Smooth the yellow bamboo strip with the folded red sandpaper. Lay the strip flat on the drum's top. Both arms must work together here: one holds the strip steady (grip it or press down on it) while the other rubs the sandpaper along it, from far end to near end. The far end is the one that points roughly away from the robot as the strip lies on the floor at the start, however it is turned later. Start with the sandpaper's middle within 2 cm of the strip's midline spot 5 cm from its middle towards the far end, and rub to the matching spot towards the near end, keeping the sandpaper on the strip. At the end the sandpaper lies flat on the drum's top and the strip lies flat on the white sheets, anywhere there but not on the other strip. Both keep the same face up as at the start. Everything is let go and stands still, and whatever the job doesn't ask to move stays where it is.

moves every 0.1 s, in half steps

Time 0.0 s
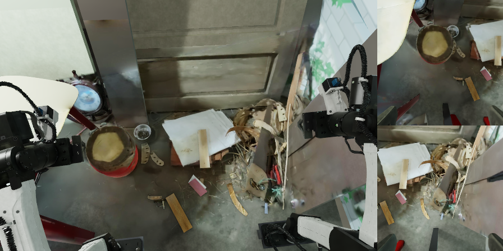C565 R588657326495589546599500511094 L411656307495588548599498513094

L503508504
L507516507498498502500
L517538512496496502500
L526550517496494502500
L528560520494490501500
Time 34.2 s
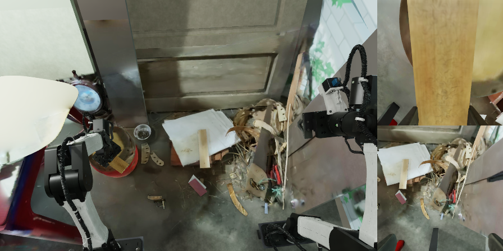C565 R588657326495589546599500511094 L406754330485599505555504583049

L473552541509504495490
L489548537511504495490
L497546538512504497490
L499536542516502498490
L497532542516502500490
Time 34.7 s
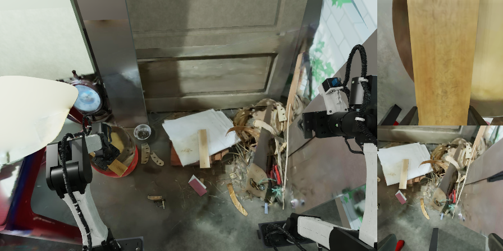C565 R588657326495589546599500511094 L404763328488599501557506582049

L497532538516502500490
L498530536514500500490
L498524534514500500490
L498524534514500500490
L498530534514500500490
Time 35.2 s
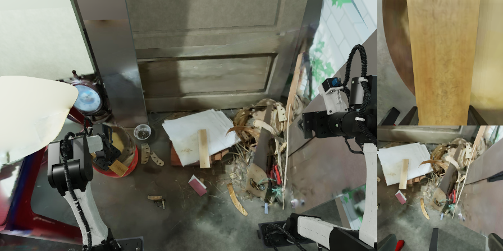C565 R588657326495589546599500511094 L404766329487599502557506582049

L497518538514500500490
L497506540516500502490
L497506542516500502490
L497506540516500502490
L499506538514500502490
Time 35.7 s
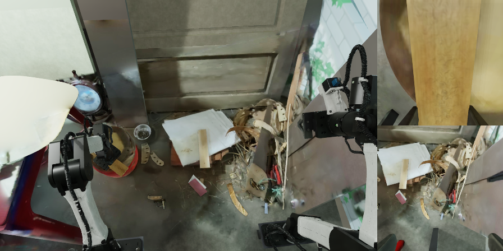C565 R588657326495589546599500511094 L404766329487599503557505582049

L500506536514500500490
L500506534512500499490
L500506534512500501490
L500506534512500501490
L500506534512500499490
L500506534514500500490
L500506536514500502490
L500506534512500501490
L500506534512500499490
L500506532512500499490
L500506534512500501490
L499488542514500502490
L496470548516500502490
L496464550518500502490
L496460550516500502490
L496476546516500502490
L499488544514500502490
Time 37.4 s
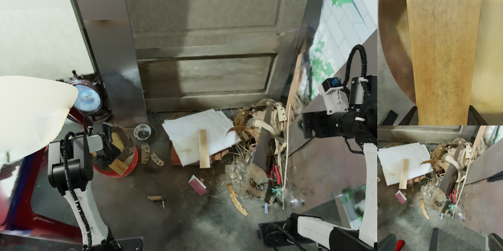C565 R588657326495589546599500511094 L404766330487599504557504582049

L499498540514500502490
L499506540514500502490
L499512538512500499490
L499514538512500499490
L499516538512500501490
L499516540514500502490
